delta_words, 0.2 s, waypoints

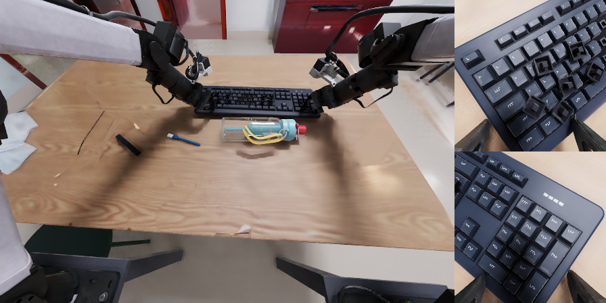R 275 356 384, -37 86 36, 86 16 49, 87. L -97 355 412, 43 85 31, 77 -16 -62, 87. Camera 388, -3 86 51, 100 3 0

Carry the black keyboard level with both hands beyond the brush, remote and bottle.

R left 35 down 1 near 4 tipaway 1 ccw 5 tipleft 5 close 1 L right 32 near 14 cw 6 tipright 5 close 1
